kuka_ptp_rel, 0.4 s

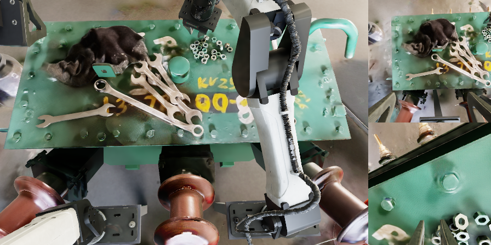R joints 16 152 141 -70 -1 39, 522 -53 24, 15 7 -99, -38 -92 -12, 21. L joints 12 78 99 -84 6 12, 279 244 312, 47 -1 -88, -3 -100 0, 94. Camera 51 11 558, 33 -3 -94, -3 -100 2

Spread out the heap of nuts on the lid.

R: PTP_REL {A1 0.00, A2 0.10, A3 0.13, A4 -0.05, A5 0.00, A6 0.00}
R: GRIP(21.0)
